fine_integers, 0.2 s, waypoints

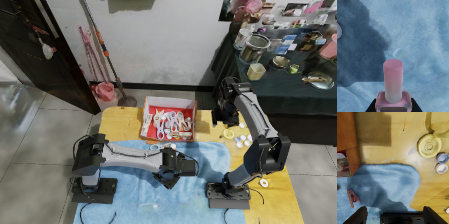R 261 -269 180, -1 0 -100, 0 -100 0, 69. L 21 -15 87, -1 3 -100, -60 -80 -2, 34. Camera -174 -13 923, 55 0 -83, 3 -100 3
26131,-26866,17974,31406,-72,-87,6936,2094,-1505,8746,-29578,9768,275,3435

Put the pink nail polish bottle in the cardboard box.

26140,-26863,17983,31407,-72,-83,6958,2341,-1493,9062,-29740,9707,232,2938
